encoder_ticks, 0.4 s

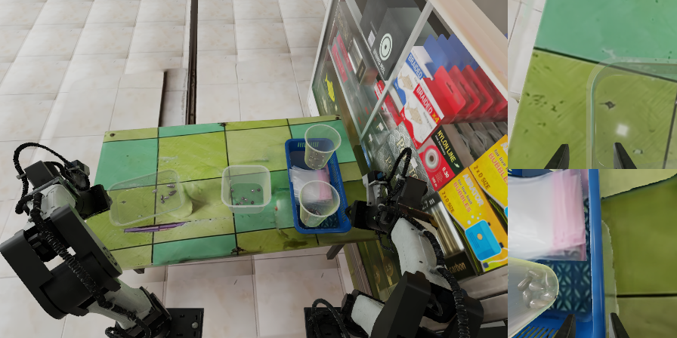R joints -24 70 36 -31 -26 -13, 268 -270 76, 52 24 -82, -1 -96 -29, 26. L joints 41 93 57 -33 19 15, 298 417 68, 46 -3 -89, 33 -92 20, 33. Camera -80 17 825, 54 -2 -84, -1 -100 2
1773,2843,2458,1691,1754,1896,26,2517,3105,2691,1668,2263,2221,33

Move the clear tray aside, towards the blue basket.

1773,2843,2458,1691,1754,1896,26,2500,3142,2664,1733,2258,2208,33
